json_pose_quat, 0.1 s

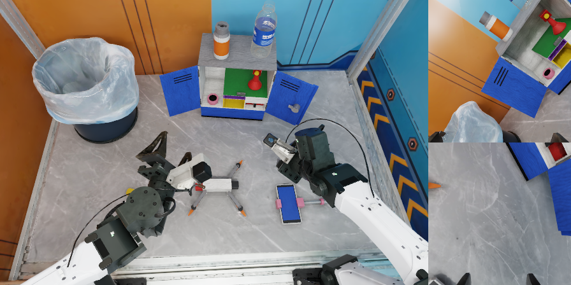R 332 -208 137, 63 13 -77, 66 -62 43, 43. L 287 90 306, 96 -26 -7, -20 -53 -82, 84. Camera 2 18 860, 47 -3 -88, -5 -100 0
{"right": {"position": [0.332, -0.208, 0.137], "rotation": [0.090, 0.837, 0.427, 0.329], "gripper": 0.043}, "left": {"position": [0.287, 0.090, 0.306], "rotation": [0.235, -0.597, 0.422, -0.641], "gripper": 0.084}}

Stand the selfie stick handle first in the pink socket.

{"right": {"position": [0.301, -0.221, 0.123], "rotation": [0.078, 0.817, 0.522, 0.232], "gripper": 0.044}, "left": {"gripper": 0.085}}
